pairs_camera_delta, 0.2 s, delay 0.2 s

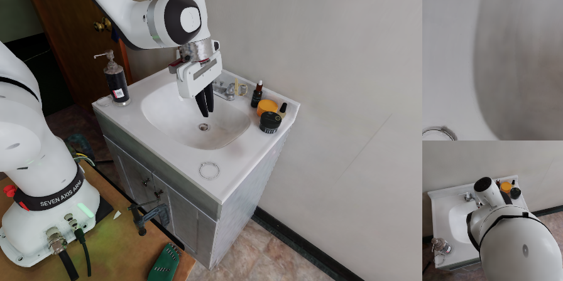R -12 -93 684, 16 82 55, 43 -56 70, 24. Camera 534, 6 -69 -72

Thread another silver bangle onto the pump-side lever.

position x=+6 y=+59 z=-39 rotation rx=+5.0 ry=+8.0 rz=+10.1 grip=-1
